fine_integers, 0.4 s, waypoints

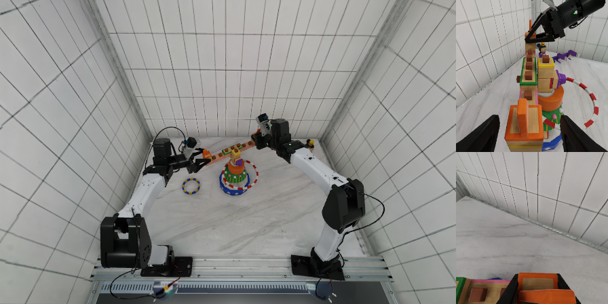R 503 -73 272, 77 43 -47, 47 -88 -4, 31. L 368 157 284, 47 -85 -24, -88 -47 -4, 56. Camera -129 61 893, 65 0 -76, 0 -100 0
50289,-7337,27204,-24102,-5746,-14261,3092,36841,15703,28373,17772,-11053,14227,5647

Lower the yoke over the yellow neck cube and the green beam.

50270,-7328,27182,-24109,-5766,-14246,0,37326,15849,27700,17967,-10926,14122,5588
